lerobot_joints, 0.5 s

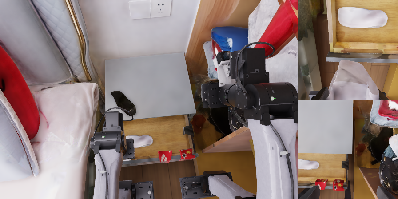R joints -2 74 96 -84 -1 -2, 269 -165 310, 46 1 -89, 1 -100 -1, 74. L joints -2 61 44 -71 0 -3, 151 160 101, 2 1 -100, 3 -100 -1, 55. Camera 44 54 844, 39 -2 -92, -10 -99 -2
{"right_j1.pos": -2.3, "right_j2.pos": 74.0, "right_j3.pos": 95.9, "right_j4.pos": -83.8, "right_j5.pos": -0.7, "right_j6.pos": -2.3, "right_grip.pos": 80, "left_j1.pos": -1.9, "left_j2.pos": 61.2, "left_j3.pos": 44.4, "left_j4.pos": -71.3, "left_j5.pos": 0.3, "left_j6.pos": -3.3, "left_grip.pos": 60}

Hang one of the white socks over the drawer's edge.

{"right_j1.pos": -2.3, "right_j2.pos": 74.0, "right_j3.pos": 95.9, "right_j4.pos": -83.8, "right_j5.pos": -0.7, "right_j6.pos": -2.3, "right_grip.pos": 82, "left_j1.pos": 0.5, "left_j2.pos": 62.4, "left_j3.pos": 31.4, "left_j4.pos": -58.4, "left_j5.pos": 0.4, "left_j6.pos": 0.8, "left_grip.pos": 56}
